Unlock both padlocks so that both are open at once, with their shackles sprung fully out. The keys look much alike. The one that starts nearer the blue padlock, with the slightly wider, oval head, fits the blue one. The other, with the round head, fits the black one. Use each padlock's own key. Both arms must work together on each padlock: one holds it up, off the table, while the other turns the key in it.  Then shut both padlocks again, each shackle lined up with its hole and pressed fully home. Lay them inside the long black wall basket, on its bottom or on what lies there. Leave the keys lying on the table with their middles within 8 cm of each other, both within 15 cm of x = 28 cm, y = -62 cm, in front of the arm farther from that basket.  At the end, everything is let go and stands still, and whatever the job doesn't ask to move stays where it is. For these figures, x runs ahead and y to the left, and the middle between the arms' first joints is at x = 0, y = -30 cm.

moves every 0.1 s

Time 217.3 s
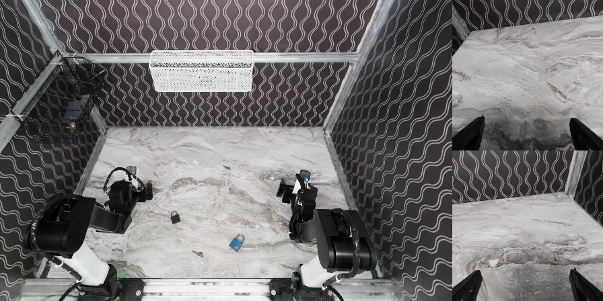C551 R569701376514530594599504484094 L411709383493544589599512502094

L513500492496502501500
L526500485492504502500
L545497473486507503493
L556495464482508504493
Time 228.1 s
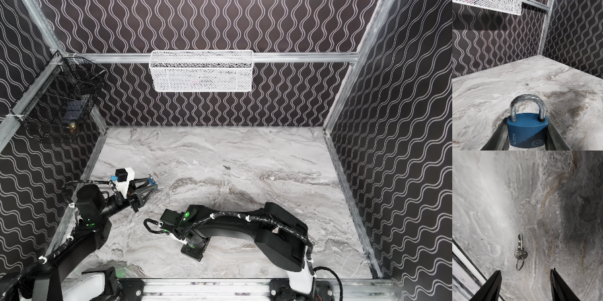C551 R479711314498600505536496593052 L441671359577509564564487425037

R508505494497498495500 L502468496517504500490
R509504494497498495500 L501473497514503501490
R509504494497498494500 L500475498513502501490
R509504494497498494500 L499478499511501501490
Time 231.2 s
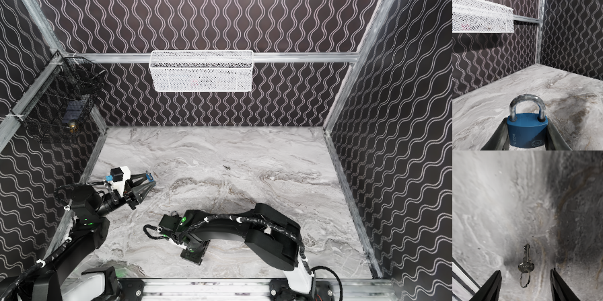C551 R479717313501600503533496594052 L442664358579502562562497421037

R504509499
R504509499
R504508499
R502504499
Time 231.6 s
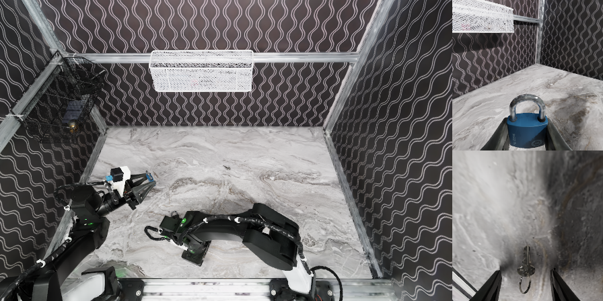C551 R480719312503600503533496594052 L442664358579502562562497421037

hold
hold
hold
R499502502
R499504503
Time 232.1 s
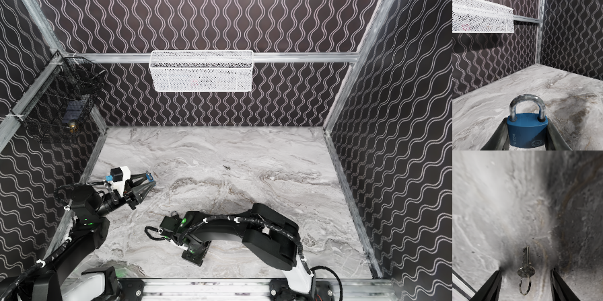C551 R479720312503600503534496594052 L442664358579502562562497421037

R500506503
R501508502
R503506501
R504507500
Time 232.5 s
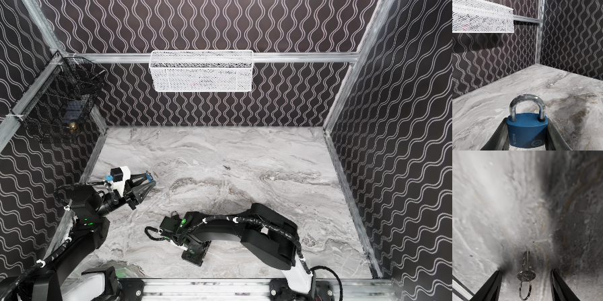C551 R479720312503600503534497594052 L442664358579502562562497421037

R504507500500500500460
R503507500499500500460
R504505500499500499466
R505505500499500498482
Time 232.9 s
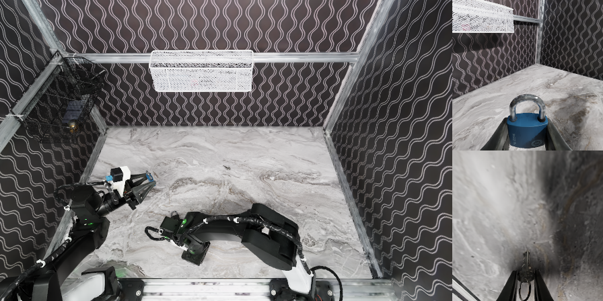C551 R479720312501600503534497594018 L442664358579502562562497421037

R505505500500500498483
R505505500500500498483
R505505500
R505505500
R505505500
R505505500
R505505499
R505505499
R505505500
R505505500
R505501500
R505498500
R505489500
R503481500
R503470501500500501490
R500460503501500505490
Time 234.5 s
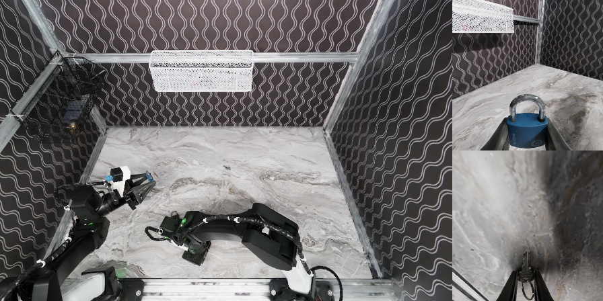C551 R480719312504600502534497594018 L442664358579502562562497421037

R497455506504500513490
R496452509506499519490
R497458512509499526490 L508499494500506500490
R497466515511498531490 L516497487500512500490
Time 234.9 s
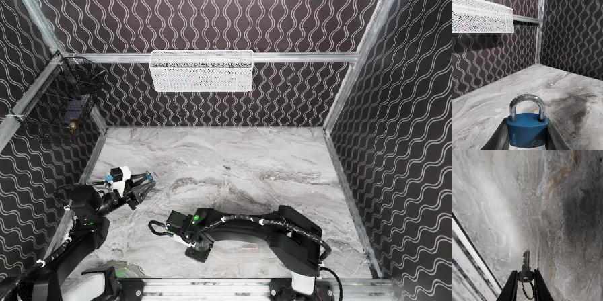C551 R481709312491599506535497594018 L442664358579502562562497421037

R492471519513498535490 L528494477500521500490
R484468521514497540490 L537492469500529500490
R477464523516496543490 L544490462500536500490
R475461524517496545490 L547492458498540500490
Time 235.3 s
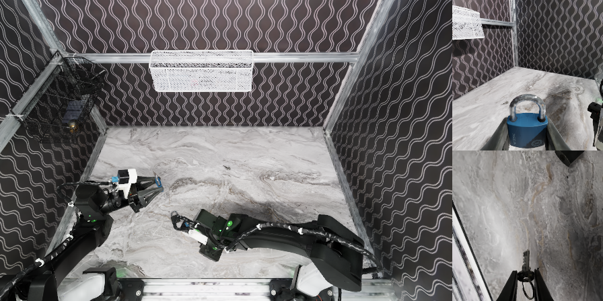C551 R486706316460590516536499593018 L453660349592500538538500408037

R474457524518495546490 L547496456497541500490
R473453525519495547490 L546497455497541501490
R473449524520495547490 L544497459497536501490
R474444524521495548490 L542496464497531501490
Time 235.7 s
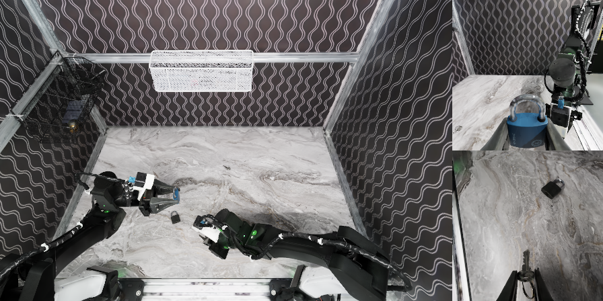C551 R485705320433570524536502593018 L469657337600500499499501400037

R475440523522496549490 L535500473497522501490
R477435523523496551490 L530503481496515502490
R478430521522496549490 L521505489496508502490
R481428520521496546490 L516504495496504501490
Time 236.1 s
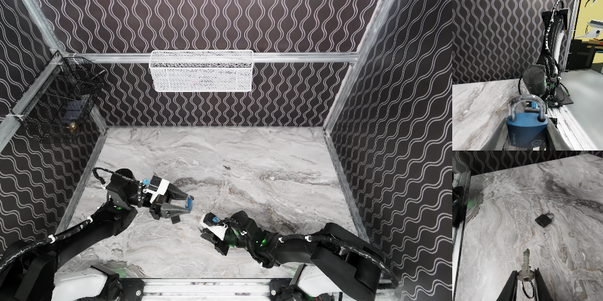C551 R482702325414541530534504594018 L478656329598500482482501402037

R484423516520497541490 L509506501496500502490
R488422512519497536490 L506506503496500502490
R492427507516498527490 L503505502496500502490
R496437504512499520490 L503505502496500502490
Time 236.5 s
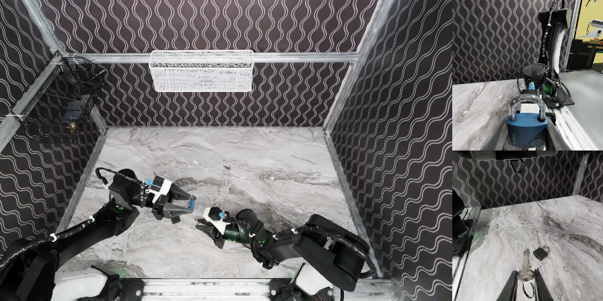C551 R478690328406517531532503595018 L479656330599500483483501402037

R498449503509499514490 L503505501496500502490
R498454503508500512490 L503505501496501502490
R498464504506500509490 L502504501496501501490
R498470505505500508490 L501503501
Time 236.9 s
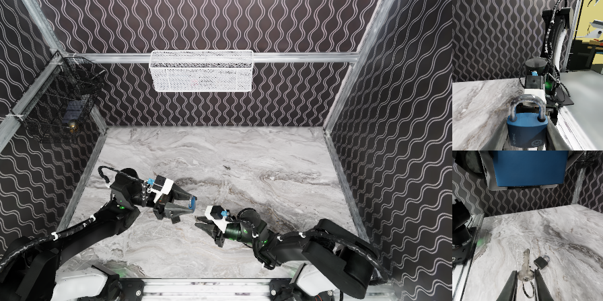C551 R478685328406512531531502595018 L480657330598501483483498402037

R497471505506500507490 L500502500
R497471506506501508490
R497470506506501508490
R498469506507501508490
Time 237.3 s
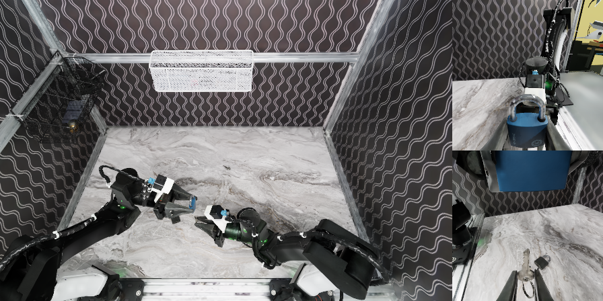C551 R478684328405511530531502595018 L480657330598501483483497402037

R498472505506501508490
R499481504504501506490
R500491502503500503490 L500502498
R500496501 L500502498
